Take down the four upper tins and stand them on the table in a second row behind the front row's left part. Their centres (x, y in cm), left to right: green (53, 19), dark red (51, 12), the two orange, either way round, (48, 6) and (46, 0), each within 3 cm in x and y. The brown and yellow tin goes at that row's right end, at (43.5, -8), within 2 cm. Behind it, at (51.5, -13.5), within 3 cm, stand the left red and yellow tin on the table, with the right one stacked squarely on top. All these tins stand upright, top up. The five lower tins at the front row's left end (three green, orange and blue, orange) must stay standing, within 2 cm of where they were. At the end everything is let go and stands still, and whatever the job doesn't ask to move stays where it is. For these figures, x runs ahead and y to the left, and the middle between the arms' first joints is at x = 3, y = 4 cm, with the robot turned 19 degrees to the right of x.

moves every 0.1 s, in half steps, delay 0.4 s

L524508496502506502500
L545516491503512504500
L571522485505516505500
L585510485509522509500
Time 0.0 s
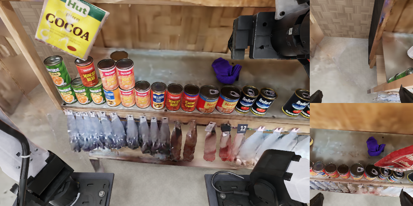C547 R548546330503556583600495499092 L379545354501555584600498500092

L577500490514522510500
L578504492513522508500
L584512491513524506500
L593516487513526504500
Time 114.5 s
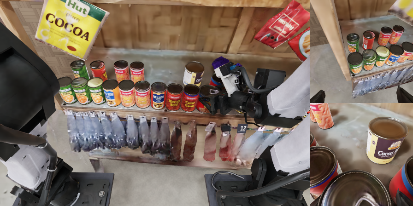C547 R545611362446542573580499560083 L416569337528547584595499469085

hold
R501488504504498499474
R502476510510498498474
R502464510510500498488
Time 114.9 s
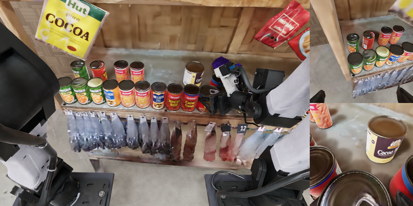C547 R545611362447543573581499559083 L416569337528547584595499469085

R502454510512498498489
R506454499510502500489
R511460490510506502489
R511462482509514503490
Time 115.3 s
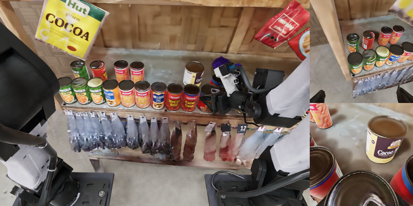C547 R545611362447543573581499559069 L416569337528547584595500469085

R511470470505520505490
R517470467503530506490
R522468472501536506490
R521468480501540504490
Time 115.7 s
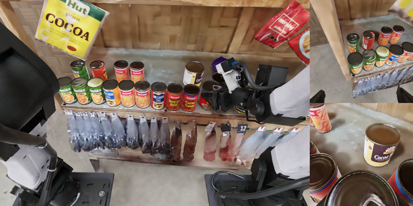C547 R546607362448542575582498558069 L416569337528547584595500469085

R523466490503544504490
R521454505505548505490
R523442517509552507490
R522444527507554505490
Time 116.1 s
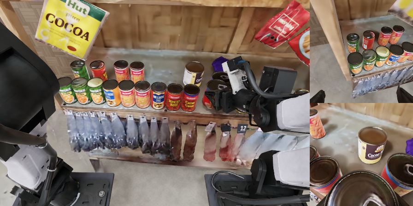C547 R548602358458540582589497546069 L416569337528547584595500469085

R524442537507558505490
R522434547511558504490
R521432553513560506490
R514436565509558505490
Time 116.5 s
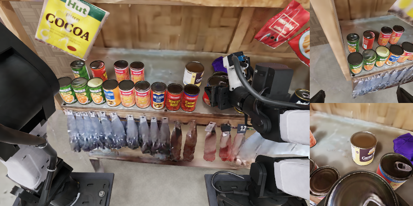C547 R547597356476540588596498527069 L416569337528547584595500469085

R505434572507556505490
R509442555509544505490
R498444553511534504490
R484452555509528503490
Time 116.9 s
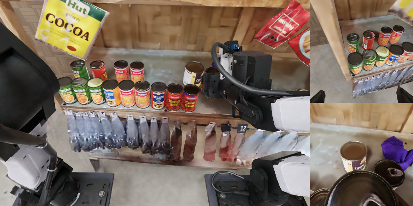C547 R546592361493540591600498508069 L416569337528547584595500469085

R464454564507524503490
R453456564509518505490
R451458560509514505490
R448464559509510503490
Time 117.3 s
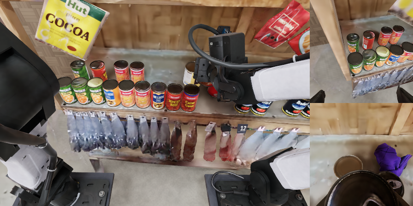C547 R543588371512542590599498488069 L416569337528547584595500469085

R464466544509508503490
R460472545509504503490
R455476550508500501490
R442480558506496501490
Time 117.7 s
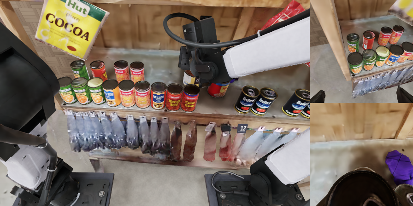C547 R533586381516543589599498483069 L416569337528547584595500469085

R455478546506496501490
R457484547509494503490
R453494552510492502490
R446504557510488500490
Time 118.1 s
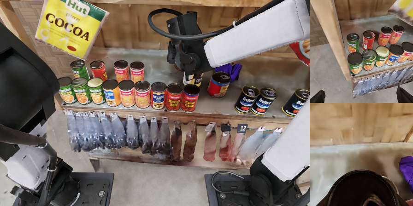C547 R525586389515543589599498484069 L416569337528547584595500469085

R455520560508486499490
R466526564508486499490
R475524561508488499490
R483528559506488497490
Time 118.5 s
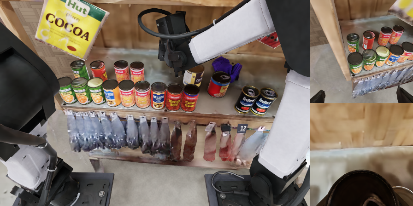C547 R518589396513541590599499486069 L416569337528547584595500469085

R491522558504490499490
R493506548504492499490
R496504537502494500490
R495500531502496502490
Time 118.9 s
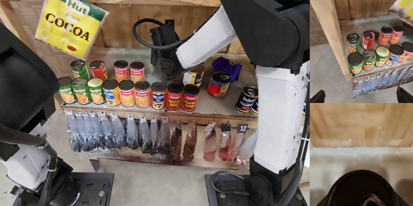C547 R511598404507540591600499493069 L416569337528547584595500469085

R496500527502496502490
R499500520
R500498516
R502492516506498501490
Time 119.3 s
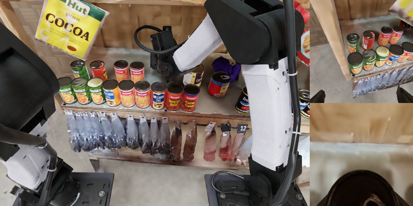C547 R510606409504543590600498496069 L416569337528547584595500469085

R502492514
R502494512504500499490
R504498510
R504500510502500498490
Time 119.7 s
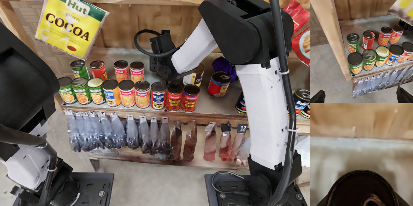C547 R509610409503544590600498498069 L416569337528547584595500469085

R504500510
R503498508
R503498508
R503498508
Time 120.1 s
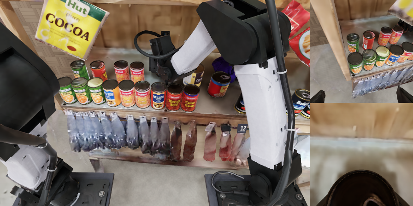C547 R508610410503544590600498498069 L416569337528547584595500469085

R505500507
R505498507
R505500507
R505500505
R505500503
R507500503
R507500503
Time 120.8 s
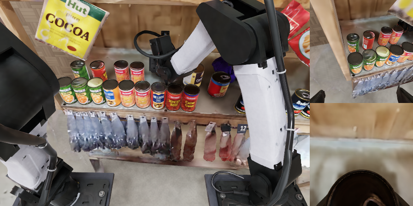C547 R508610410503543590600498498069 L416569337528547584595500469085

R505500503
hold
hold
hold
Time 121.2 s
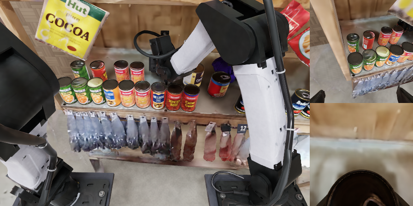C547 R508610410503543590600498498069 L416569337528547584595500469085

hold
R498484498502498502518
R494466499507498503518
R493454483507498505512
R491442467507498505500
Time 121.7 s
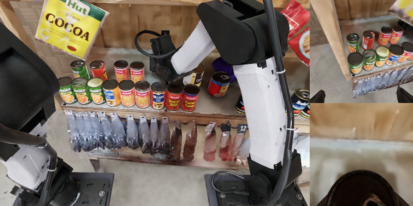C547 R509610411503543590600497498069 L416569337528547584595500469085

R495430440505500505500
R498430419
R508440410501506504500
R523448411501512504500
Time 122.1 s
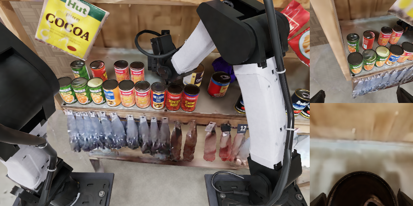C547 R509609411503542591600497498086 L416569337528547584595500469085

R551458423501520504500
R569464435503524504500
R576468442503524504500
R583476447503524504500
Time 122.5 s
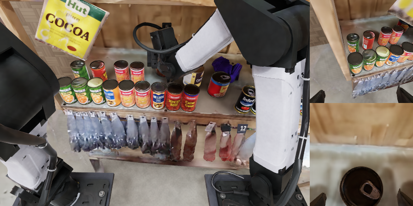C547 R509599402503540591600498498086 L416569337528547584595500469085

R589478450503526504500
R596482453502526502500
R596486455502526502500
R596492457502526502500
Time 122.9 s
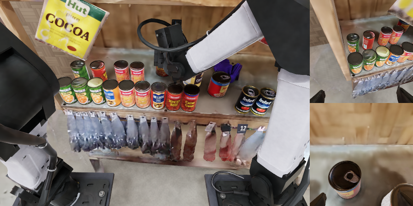C547 R518592394511539591599498489086 L416569337528547584595500469085

R596498457502526502500
R596506457502526500500
R595510459504524499500
R585510462506522501500
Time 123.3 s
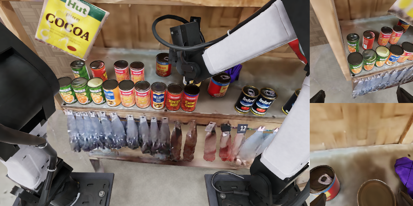C547 R532588389523537590597499476086 L416569337528547584595500469085

R571524465502518500500
R554534469500514498500
R542540471497510496500
R534544472495508495500
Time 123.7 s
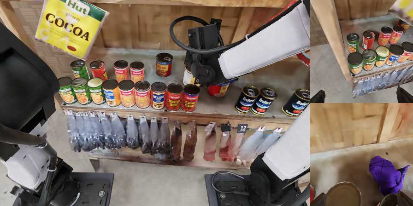C547 R547589385535535587593499463086 L416569337528547584595500469085

R528548473491506495500
R522544474491504495500
R516540475493504497500
R514540475493502497500
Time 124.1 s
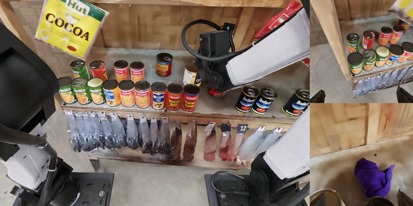C547 R555590384540532586590501457086 L416569337528547584595500469085

R514542475493502497500
R514540475493502497500
R512540476493502497500
R510534476493502497500
